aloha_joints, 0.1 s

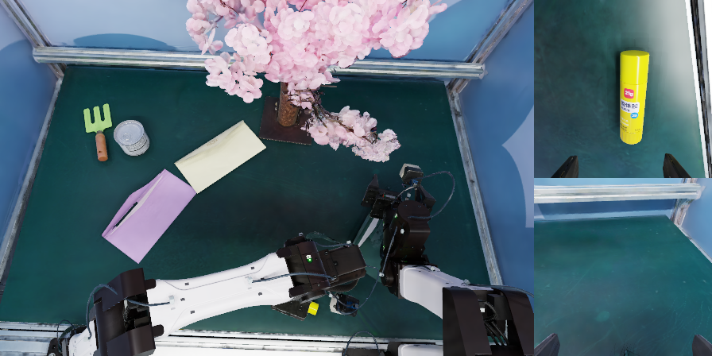R joints 2 89 20 49 12 2, 381 -331 92, 92 -20 -34, -20 -98 3, 94. L joints -71 124 107 -72 0 36, 138 -98 81, 2 -2 -100, -95 31 -3, 59. Camera 41 -32 843, 42 0 -91, 4 -100 2
[-1.242, 2.160, 1.868, -1.250, -0.004, 0.637, 0.62, 0.038, 1.556, 0.345, 0.854, 0.218, 0.036, 1.00]

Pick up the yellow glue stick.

[-1.246, 2.173, 1.882, -1.291, 0.004, 0.643, 0.62, 0.038, 1.556, 0.345, 0.854, 0.218, 0.036, 1.00]
